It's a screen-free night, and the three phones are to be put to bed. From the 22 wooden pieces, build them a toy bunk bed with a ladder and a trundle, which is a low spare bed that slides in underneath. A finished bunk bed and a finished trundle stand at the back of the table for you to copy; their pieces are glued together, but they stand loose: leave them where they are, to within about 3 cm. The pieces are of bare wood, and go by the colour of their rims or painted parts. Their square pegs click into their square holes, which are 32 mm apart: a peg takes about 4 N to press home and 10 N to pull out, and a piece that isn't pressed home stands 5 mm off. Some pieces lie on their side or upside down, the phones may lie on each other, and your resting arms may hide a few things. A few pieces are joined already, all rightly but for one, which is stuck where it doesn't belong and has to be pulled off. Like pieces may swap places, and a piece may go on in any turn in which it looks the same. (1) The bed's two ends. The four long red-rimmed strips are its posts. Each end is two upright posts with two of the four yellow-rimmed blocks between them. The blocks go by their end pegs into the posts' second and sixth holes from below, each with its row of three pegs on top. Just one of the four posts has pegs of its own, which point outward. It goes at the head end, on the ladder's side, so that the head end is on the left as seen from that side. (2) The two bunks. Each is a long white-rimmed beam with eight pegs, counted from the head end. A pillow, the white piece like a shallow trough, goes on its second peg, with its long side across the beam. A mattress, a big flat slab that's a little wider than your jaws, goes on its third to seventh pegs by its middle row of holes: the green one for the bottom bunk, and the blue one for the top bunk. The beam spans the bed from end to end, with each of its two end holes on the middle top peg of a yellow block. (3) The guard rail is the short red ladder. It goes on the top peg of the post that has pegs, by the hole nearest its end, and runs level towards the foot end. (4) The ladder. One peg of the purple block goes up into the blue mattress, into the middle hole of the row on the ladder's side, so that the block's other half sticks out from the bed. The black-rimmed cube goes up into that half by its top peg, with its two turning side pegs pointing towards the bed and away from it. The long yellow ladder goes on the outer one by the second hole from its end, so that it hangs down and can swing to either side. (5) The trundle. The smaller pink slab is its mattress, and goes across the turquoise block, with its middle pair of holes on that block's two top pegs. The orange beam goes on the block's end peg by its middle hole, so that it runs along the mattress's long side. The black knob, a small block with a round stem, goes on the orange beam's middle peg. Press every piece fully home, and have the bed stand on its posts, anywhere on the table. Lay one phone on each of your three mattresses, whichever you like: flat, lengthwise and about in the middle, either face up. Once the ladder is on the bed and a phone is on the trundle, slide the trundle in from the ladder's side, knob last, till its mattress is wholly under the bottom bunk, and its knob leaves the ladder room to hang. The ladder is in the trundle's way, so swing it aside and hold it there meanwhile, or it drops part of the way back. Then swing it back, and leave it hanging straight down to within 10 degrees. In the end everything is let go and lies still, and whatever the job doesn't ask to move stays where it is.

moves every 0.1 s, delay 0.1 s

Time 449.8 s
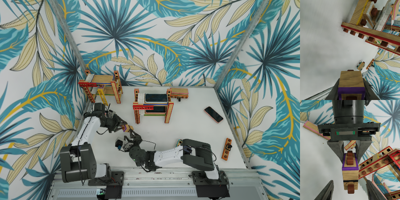C551 R471687335455514588558430541054 L465691349568570522558430542031

hold
R496503505500499498500
R492504511500498497500
R491503509500497498500
R492505511500498497500
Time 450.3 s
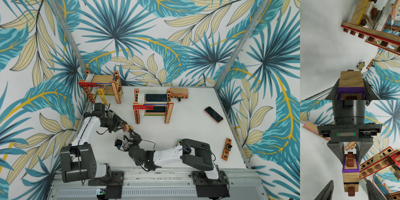C551 R470687337455514588558430541054 L465691349568570522558430542031

R492506510501497497500
R491505509501497497500
R493504505501497497500
R494502506501498498500
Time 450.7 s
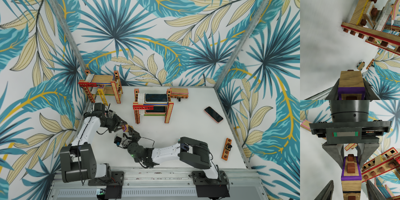C551 R469689340455515588558429541054 L465691349568570522558430542031

R494500506
R494501507
R495502508501499498500
R495503508
